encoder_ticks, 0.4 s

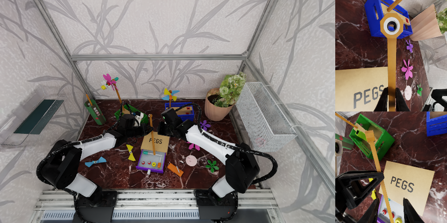R joints 41 88 68 -29 -3 43, 312 -24 191, 47 47 -75, 10 -87 -48, 35. L joints -29 89 47 8 22 -43, 345 41 147, 48 -70 -52, -20 -67 71, 8. Camera -134 -61 878, 65 0 -76, -1 -100 0
2519,3044,2817,1722,2015,2543,35,1721,3065,2586,2139,2300,1564,8

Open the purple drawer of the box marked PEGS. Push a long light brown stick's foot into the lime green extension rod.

2428,3159,2967,1677,1835,2384,36,1719,3076,2585,2178,2322,1563,0
